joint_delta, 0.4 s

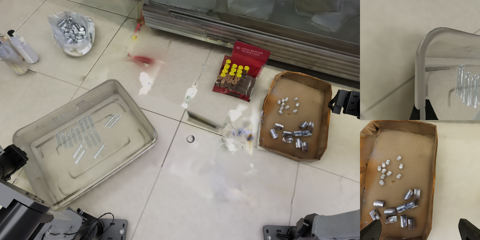R joints -24 93 82 -53 -8 -9, 364 -449 188, 45 -6 -89, -22 -97 -5, 90. L joints 64 87 47 -24 27 14, 212 569 74, 58 14 -81, 60 -74 30, 7. Camera -2 52 800, 45 1 -90, 4 -100 1

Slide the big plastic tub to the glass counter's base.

R500500500500500500502 L358410417556408292493
